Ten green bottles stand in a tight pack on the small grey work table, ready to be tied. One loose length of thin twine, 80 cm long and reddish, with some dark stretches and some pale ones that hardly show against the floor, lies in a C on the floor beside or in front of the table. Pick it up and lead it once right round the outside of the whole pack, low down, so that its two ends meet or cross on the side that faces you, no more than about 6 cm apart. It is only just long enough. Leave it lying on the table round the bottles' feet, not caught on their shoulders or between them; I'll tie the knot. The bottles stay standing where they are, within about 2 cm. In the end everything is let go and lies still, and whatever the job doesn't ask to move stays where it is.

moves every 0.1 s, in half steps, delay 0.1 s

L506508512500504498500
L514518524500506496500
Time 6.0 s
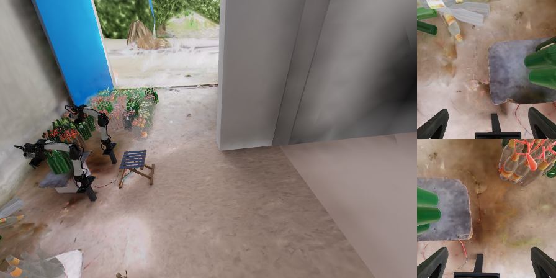C536 R136799729453588499498500600094 L135799566455589502501499600094

L534542550496514490493
L553556572494522490493
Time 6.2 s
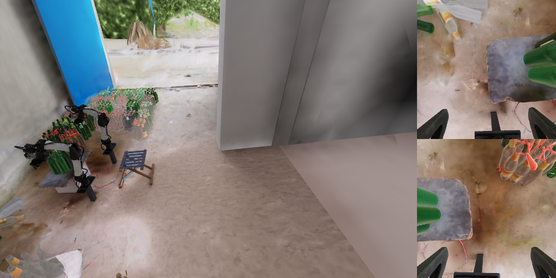C536 R136799729453588499498500600094 L137803570460591504505498600091

L571568587492528490489
L579574585490530492492
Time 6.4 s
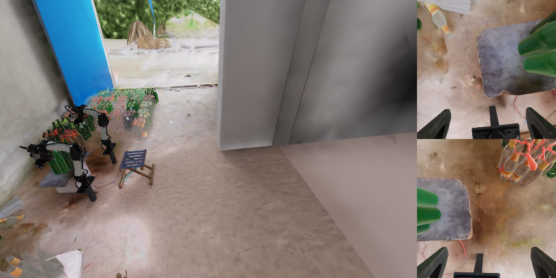C536 R136799729453588499498500600094 L143810579465593507515499599084

L577586581488534492489
L571592577488536492492
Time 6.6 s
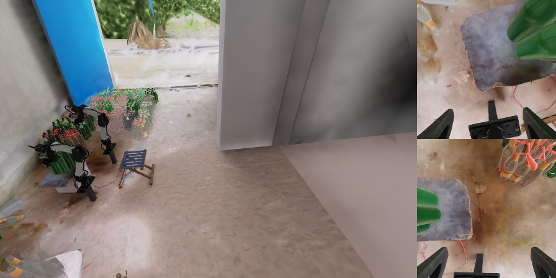C536 R136799729453588499498500600094 L151817587470595509528500596077

L563598574488540494489
L557598576490542494493
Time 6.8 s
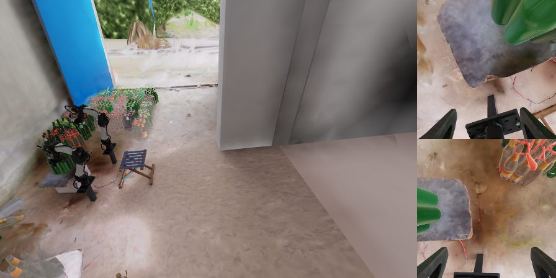C536 R136799729453588499498500600094 L158827594476597509541501591070

L549596582492546496490
L543594590494548498493
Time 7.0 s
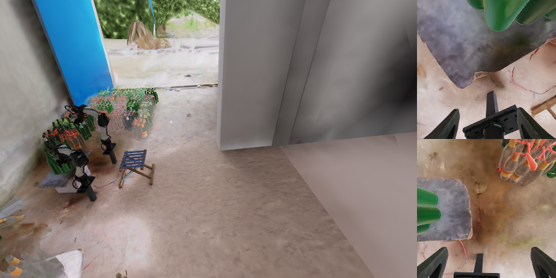C536 R136799729453588499498500600094 L164836602482598510555502583064

L537594598496548500489
L535596604496548500492
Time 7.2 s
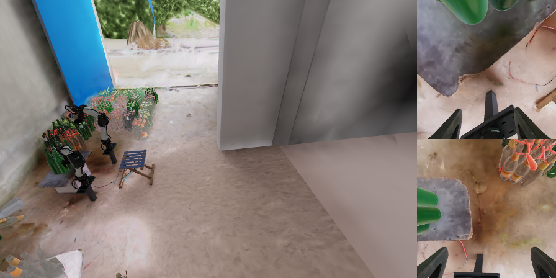C536 R136799729453588499498500600094 L169844609486598510568502573058

L531598608496544498489
L527598612498540500493
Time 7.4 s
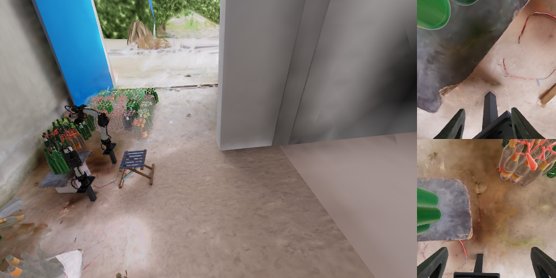C536 R136799729453588499498500600094 L173853618491599509579502561051

L525600616502536500489
L525604616504532502492
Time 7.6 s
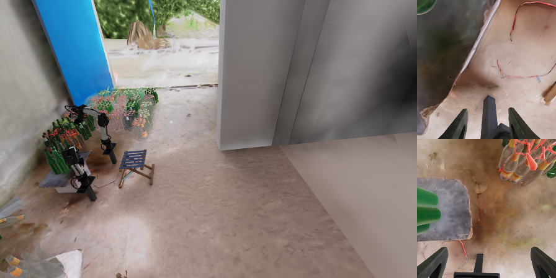C536 R136799729453588499498500600094 L177862626494600507586501551044

L523610614506528502500
L523614612508524500500
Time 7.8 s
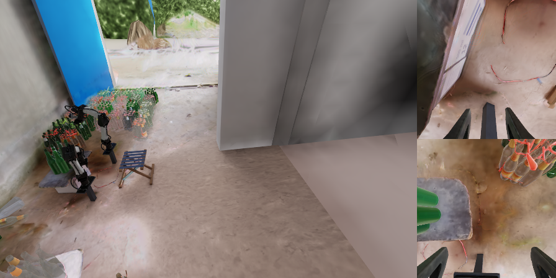C536 R136799729453588499498500600094 L180871634495600506591501542040

L517622604508518500500
L511626602510514500500
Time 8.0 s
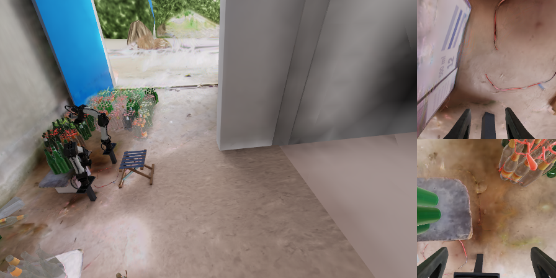C536 R136799729453588499498500600094 L182882640497600504593501536040

L495620596514508502500
L483612598518502502500
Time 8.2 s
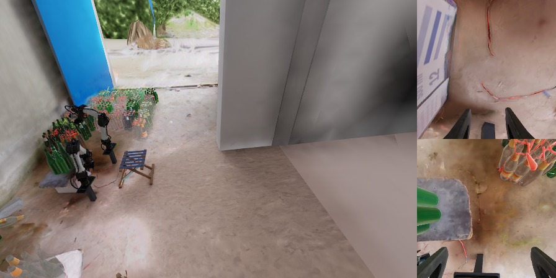C536 R136799729453588499498500600094 L183894645498600503594501533040

L473590584520498504500
L474576570518496504500
